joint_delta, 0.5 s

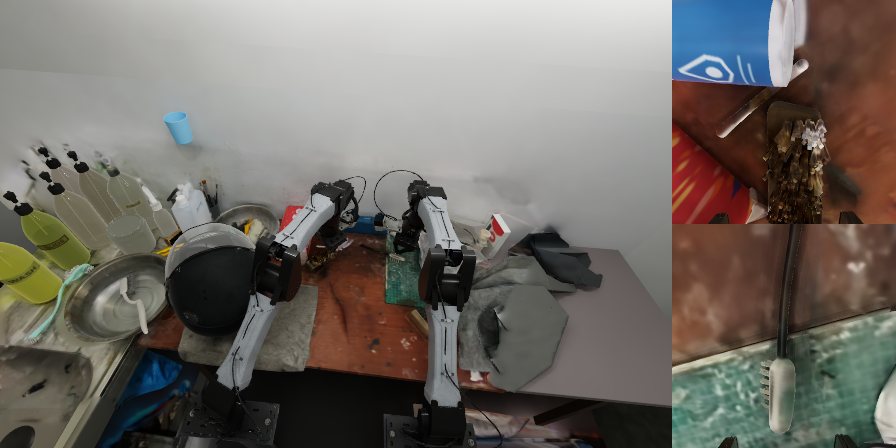R joints 3 145 140 -79 -9 -71, 508 -184 77, 9 16 -98, 96 -28 5, 46. L joints -22 146 144 -81 -7 24, 484 55 84, 15 6 -99, -70 -70 -15, 55. Camera -119 0 837, 68 3 -73, 8 -100 3

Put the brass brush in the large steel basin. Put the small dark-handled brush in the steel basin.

R496530460539501513499 L502569515504505495501
